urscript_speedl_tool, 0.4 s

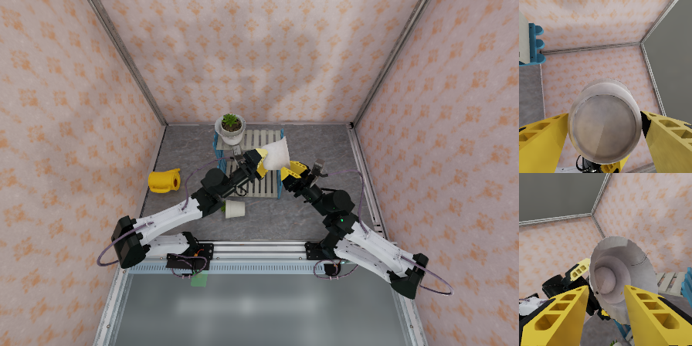R 89 585 353, -69 -33 65, 48 46 75, 46. L 18 593 394, 80 -21 55, -14 -97 -18, 85. Camera 985, 0 87 50, 100 1 0

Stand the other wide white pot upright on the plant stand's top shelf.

speedl(in_tool([0.001, 0.000, 0.028, -0.01, 0.00, 0.00]), a=5) # right
rq_move(130) # right
speedl(in_tool([0.000, 0.000, 0.000, 0.00, 0.00, 0.00]), a=5) # left
rq_move(53) # left
